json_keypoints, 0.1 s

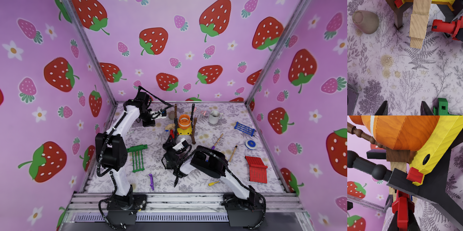R 351 77 92, 100 1 0, 1 -47 -88, 9. L 411 187 173, 27 -28 -92, -96 -18 -22, 37. Camera -124 55 882, 64 0 -77, 0 -100 -1
{"right": {"points": [230.6, 75.3, 91.6, 350.5, 83.8, 104.1, 350.7, 70.4, 78.9]}, "left": {"points": [378.8, 220.4, 283.2, 383.5, 181.6, 166.2, 438.5, 192.2, 179.0]}}

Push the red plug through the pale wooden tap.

{"right": {"points": [232.0, 75.8, 95.0, 351.6, 84.1, 106.1, 352.2, 75.1, 88.2]}, "left": {"points": [378.8, 220.2, 283.3, 383.2, 181.4, 166.1, 438.9, 192.0, 179.1]}}
